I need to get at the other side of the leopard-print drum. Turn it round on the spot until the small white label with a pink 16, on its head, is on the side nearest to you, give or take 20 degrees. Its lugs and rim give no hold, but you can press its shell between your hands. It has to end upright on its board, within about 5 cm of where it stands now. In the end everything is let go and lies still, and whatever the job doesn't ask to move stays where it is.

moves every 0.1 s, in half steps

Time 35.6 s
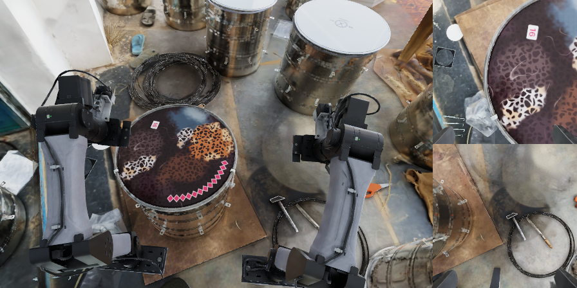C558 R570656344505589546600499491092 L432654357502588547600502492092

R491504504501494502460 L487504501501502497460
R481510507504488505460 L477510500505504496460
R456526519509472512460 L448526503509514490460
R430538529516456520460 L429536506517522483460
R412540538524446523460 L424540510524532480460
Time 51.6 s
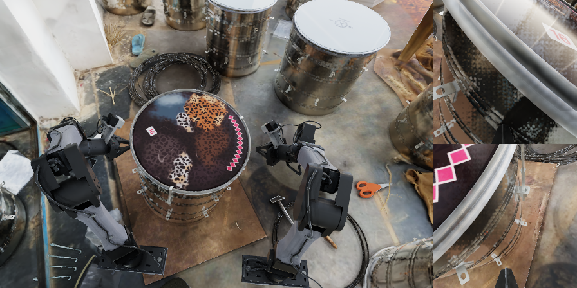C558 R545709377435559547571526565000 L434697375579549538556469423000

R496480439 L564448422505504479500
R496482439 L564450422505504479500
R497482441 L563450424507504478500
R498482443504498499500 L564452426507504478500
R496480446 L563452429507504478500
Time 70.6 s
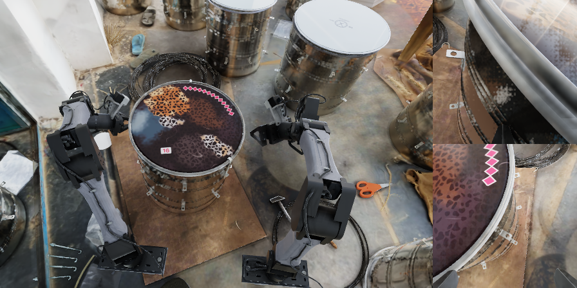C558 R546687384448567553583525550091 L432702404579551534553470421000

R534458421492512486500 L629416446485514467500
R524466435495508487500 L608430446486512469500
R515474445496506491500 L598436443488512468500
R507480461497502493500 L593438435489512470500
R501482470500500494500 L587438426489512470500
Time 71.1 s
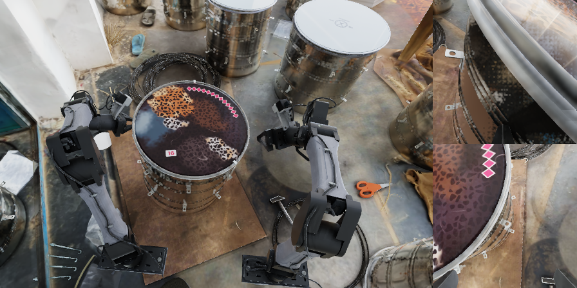C558 R551684377454571553587523543091 L435699400579551535554470421000

R499480475 L581440415489512470500
R500478477502498495500 L575442409490510469500
R498478477502498495500 L571444406491510471500
R498476479502498495500 L571444406493510471500
R498476479505498496500 L573442410496512472500
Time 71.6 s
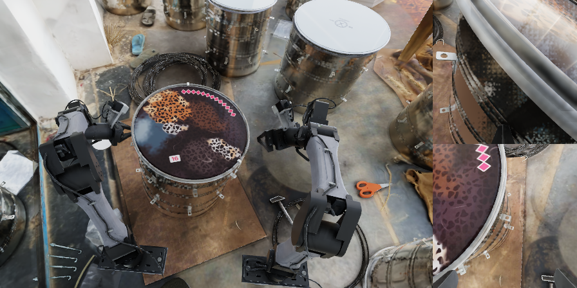C558 R551684377455572553587524543091 L433699390578551537556469423000

R498476479505496496500 L573440412498512473500
R498476479505496496500 L573440412500512472500
R497474480505496496500 L575440409498510473500
R497474480505496496500 L573440410498510473500
R497474480505496496500 L573440412500510472500
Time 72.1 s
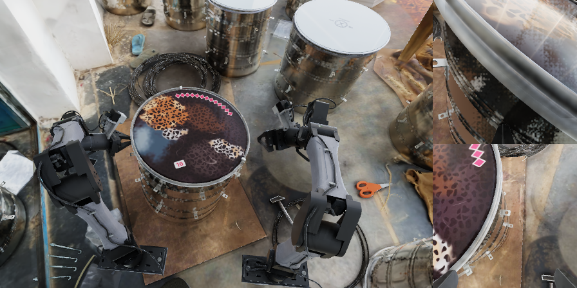C558 R551684377455572553587524542091 L433698380577551538557471423000

R497474480505496496500 L572442415500508472500
R497474480505496496500 L570442415500508472500
R497474480505496496500 L571442417500506472500
R496476484505496496500 L572444419500506472500
R498484488 L572444419502506471500
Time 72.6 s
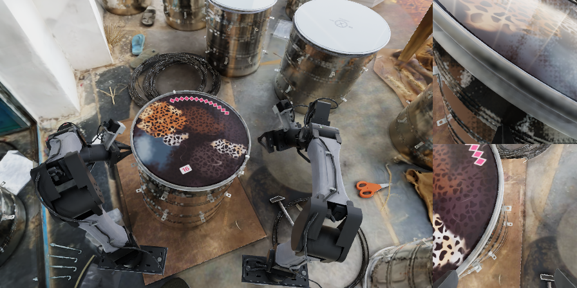C558 R551682375455571554587522544091 L434697371577550540558473423000

R498496494 L571446422502506471500
L571446423502504471500
L570448424503504473500
L572448425503504473500
L571450428505502473500
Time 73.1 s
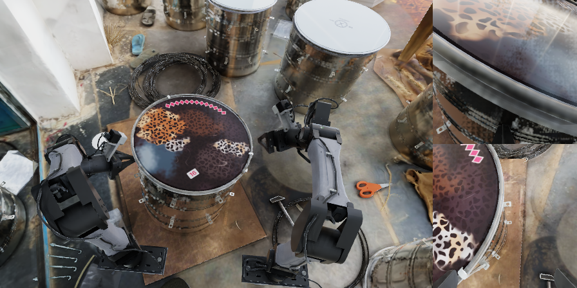C558 R550681374455571554587521544091 L437696360576550542558476423000

L569452429505502473500
L568452431505502473500
L564454443505502473500
L559456454505502473500
L544462464504502471500
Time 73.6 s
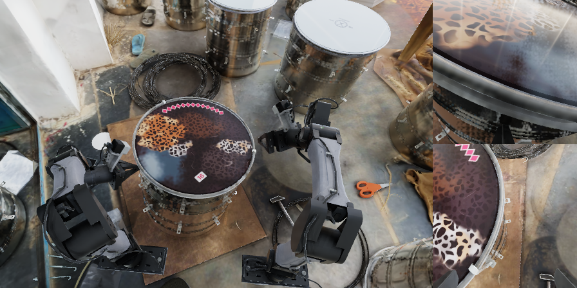C558 R550681374455572554587521544091 L442695352575550543559477423000

L531468469504500471500
L518480468501498470500
L508490465500496466500
L508496460496496463500
L512494459496496463500
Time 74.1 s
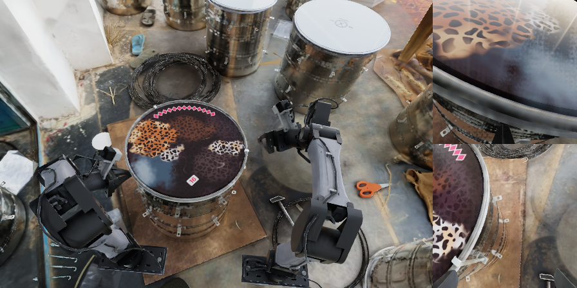C558 R550681374455572554587521544091 L435699348575548546561476425000

L520490462497498465500
L523488465495498465500
L526488468495500470500
L527488470493500475500
L525492471492502484500
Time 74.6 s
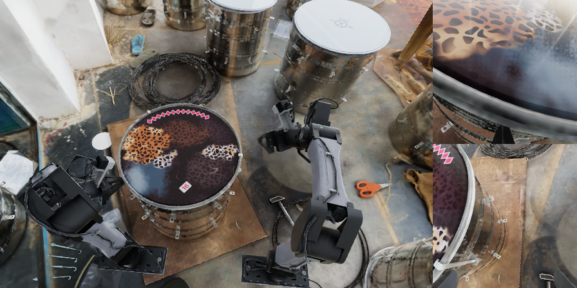C558 R550681374455572554587521544091 L431703344576545547561476425000

L524498474490504491500
L512502470490506495500
L500506466489506500500
L481492473489502498540
L455484477485498501540
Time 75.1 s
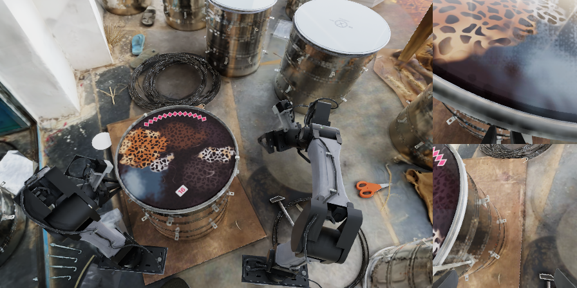C558 R551681374455572554587521544091 L426705342574550546561479424027

L428468485482496505540
L416458487479494508540
L420448492478494509540
L430442490474494506526
L446440493474490504510
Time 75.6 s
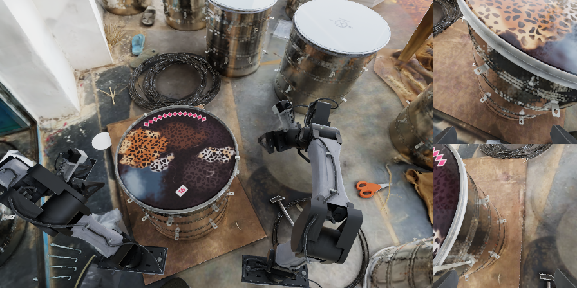C558 R551681374455572554587521544091 L406696347565558549568486428090

L457442493474484504500
L474454488475484501500
L482464487477484500500
L495476482480488497500
L501486480481490496500
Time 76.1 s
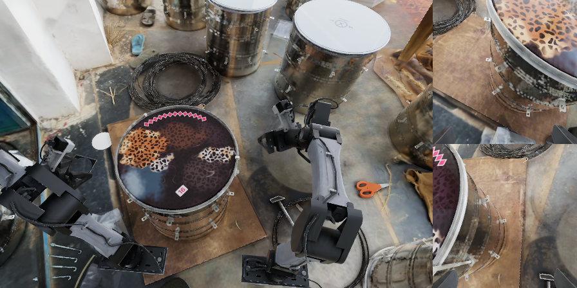C558 R551681374455572554587521544091 L399689349559563551573486433092

L504490477483492496500
L504492477484494498500
L505492479487496499500
L505492479487496499500
L507492478487496499500
L507494478487496499500
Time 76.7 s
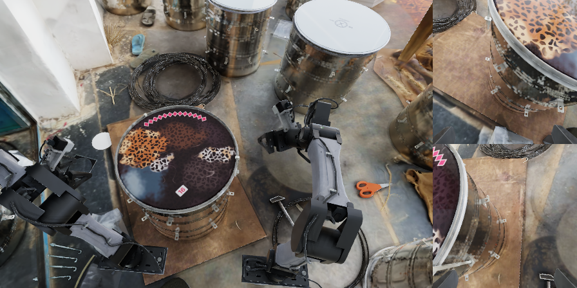C558 R551681374455572554587521544091 L399689349559563550574484434092

L507494478487496499500
L505494479487496499500
L505492479487496499500
L505492479487496499500
L507492478489496498500
L507494478489496498500
L507494478489496498500
L507494478489496498500
L507494478489496498500
L507494478489496498500
L507494480489498500500
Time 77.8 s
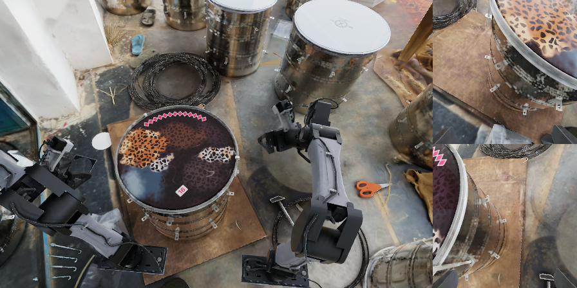C558 R551681374455572554587521544091 L398689348558565550575483436092

L509492484491498499500
L510490488493500498500
L511490489
L510490492
L510490492
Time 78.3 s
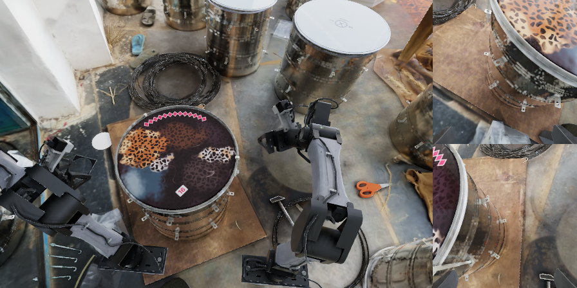C558 R551681374455572554587521544091 L398689348557566548575482436092

L510490492
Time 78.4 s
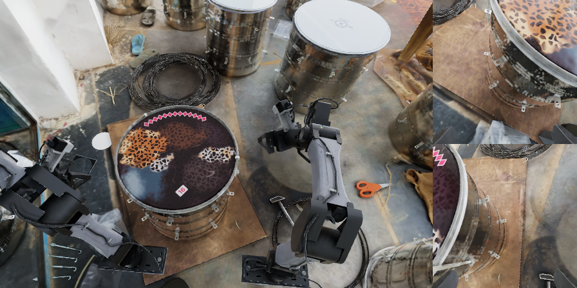C558 R551681374455572554587521544091 L398689347557566548575482436092

done
